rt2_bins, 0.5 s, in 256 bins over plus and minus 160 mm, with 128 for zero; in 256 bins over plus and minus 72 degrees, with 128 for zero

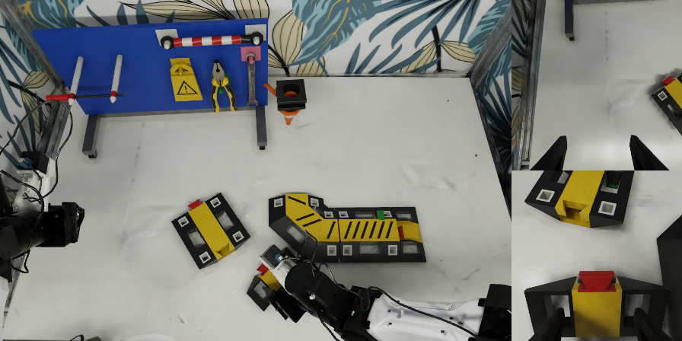R 183 -29 32, 46 52 -72, 75 -66 0, 64. L 252 357 218, 57 -1 -82, -1 -100 0, 58. Camera -10 -2 861, 48 2 -88, 1 -100 -2

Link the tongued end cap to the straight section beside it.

0 131 132 122 128 128 128 77 128 128 128 128 128 128 91
